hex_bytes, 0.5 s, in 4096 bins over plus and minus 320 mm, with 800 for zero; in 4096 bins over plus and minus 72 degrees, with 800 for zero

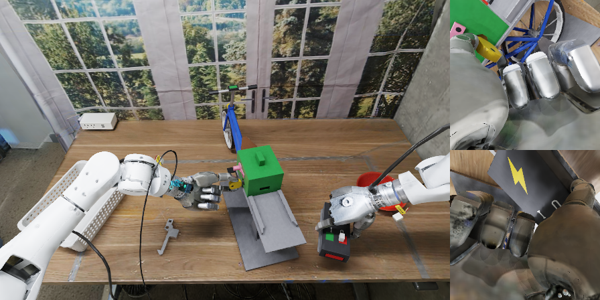R 314 720 396, 9 98 16, 95 -4 -29, 69, tips -46 -127 240, -45 -212 240, -11 -149 138, 9 -149 135, 27 -154 126. L 28 642 497, 100 0 5, 0 100 0, 28, tips -52 149 232, -52 186 233, -27 152 133, -6 155 129, 17 164 122. Camera 850, 0 71 70, 100 0 0

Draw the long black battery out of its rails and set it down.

8198139FF83F83280CA9380080080080080080080080080080080080080080080081D8286577F97E1894FFF800800800800800800800800800800800800800800800
